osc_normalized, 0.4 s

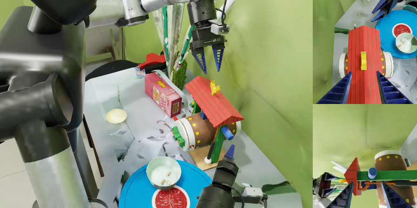R 483 -192 229, 65 76 0, 0 0 -100, 52. L 485 45 376, 10 -61 -78, -99 -15 -1, 46. Camera 169 -611 851, 14 73 -67, 98 -19 0

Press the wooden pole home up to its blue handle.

[-0.031, -0.039, 0.008, 0.000, 0.000, 0.000, -0.01, 0.000, 0.000, 0.000, 0.000, 0.000, 0.000, 0.11]
